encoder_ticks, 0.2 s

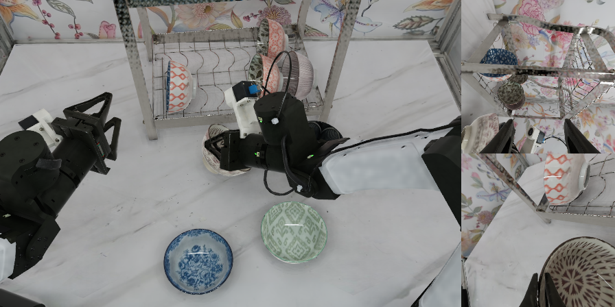R joints 41 97 45 25 -14 32, 322 25 114, 49 74 -46, 49 -67 -56, 8. L joints -19 57 15 39 1 -93, 318 188 212, 93 -35 -6, 7 3 100, 53. Camera -123 -3 708, 58 -1 -81, -1 -100 0
2511,3157,2557,2328,1887,2409,8,1831,2698,2215,2493,2063,987,53

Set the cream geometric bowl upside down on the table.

2476,3116,2507,2477,1799,2498,0,1774,2753,2184,2579,2038,985,60
